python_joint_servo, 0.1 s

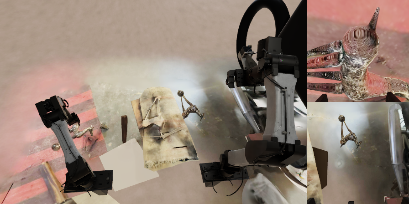R joints -13 76 99 -83 -6 -12, 278 -354 615, 50 -1 -87, 1 -100 1, 95. L joints 28 169 119 -48 0 -4, 398 524 83, -11 -6 -99, 53 -85 -1, 67. Camera -189 27 1196, 56 -3 -83, -7 -100 0
right.servo_j([-0.222, 1.330, 1.720, -1.450, -0.103, -0.207])
right.gripper.move(0.095)
left.servo_j([0.497, 2.951, 2.083, -0.835, 0.006, -0.065])
left.gripper.move(0.067)

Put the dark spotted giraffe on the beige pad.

left.servo_j([0.497, 2.708, 1.808, -0.811, 0.014, -0.064])
left.gripper.move(0.068)
